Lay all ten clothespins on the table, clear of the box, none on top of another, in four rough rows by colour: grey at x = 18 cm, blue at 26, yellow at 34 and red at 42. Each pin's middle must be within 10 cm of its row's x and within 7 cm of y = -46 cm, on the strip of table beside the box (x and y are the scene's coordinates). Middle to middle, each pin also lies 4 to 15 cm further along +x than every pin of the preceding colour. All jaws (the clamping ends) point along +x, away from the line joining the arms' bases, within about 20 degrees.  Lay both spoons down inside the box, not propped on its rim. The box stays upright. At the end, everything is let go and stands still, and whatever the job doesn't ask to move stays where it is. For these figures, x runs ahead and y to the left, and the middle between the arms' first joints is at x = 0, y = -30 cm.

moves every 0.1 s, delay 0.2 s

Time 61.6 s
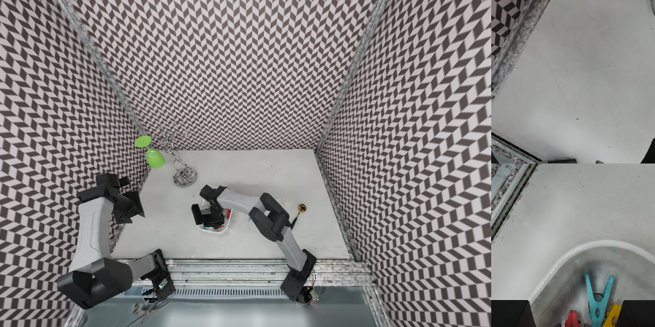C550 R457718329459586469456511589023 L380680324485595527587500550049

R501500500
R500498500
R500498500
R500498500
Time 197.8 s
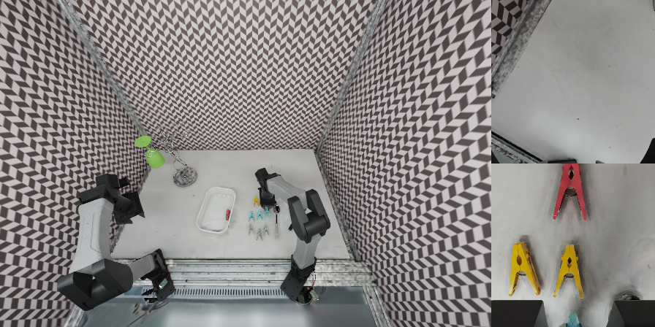C550 R522718351500599513600500502013 L380681323485595527586500551048

R503509490497503500490
R502508491497503500490
R502507491498503500490
R502507491498502500490
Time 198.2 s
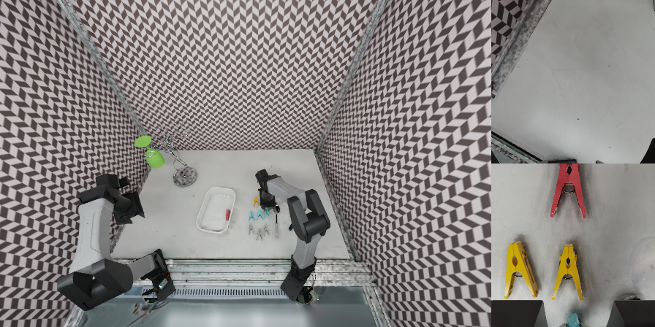C550 R522720351500599514600500501013 L380681323485595527586500551048

R502506493
R501503496
R500501498
R500501498
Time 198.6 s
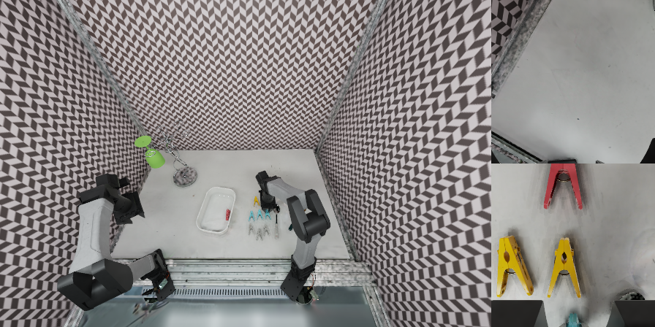C550 R523721349501599512600499500013 L380681323485595527586500551048

R500501498499501500514
R500501498499501500513
R500501498500500500512
hold
hold
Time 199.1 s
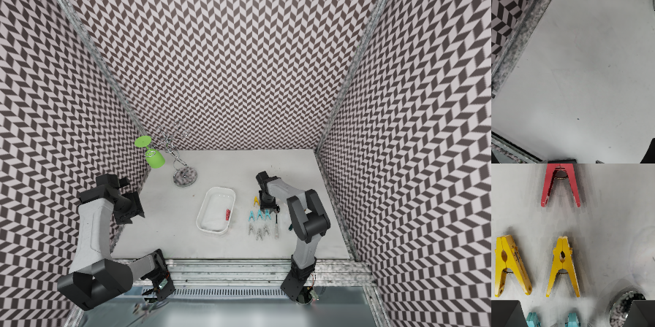C550 R523721348501599511600499499027 L380681323485595527586500551048

R499498502
R499498502
R497482506505500502500
R495466511510500504500
R496462511511500505500
R496465510510500504500
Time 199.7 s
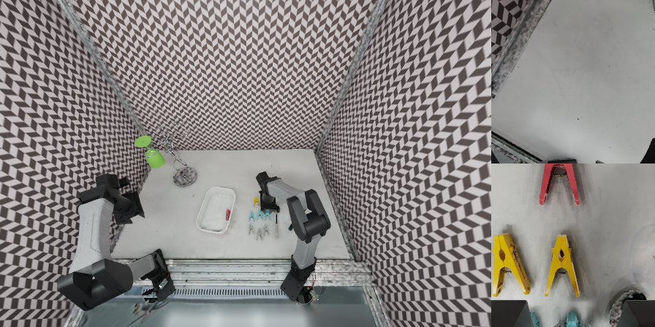C550 R523721348500599512600500499024 L380681323485595527586500551048

R487466505505499501500
R478463502501498499500
R461457505504499499500
R449456508507500498500
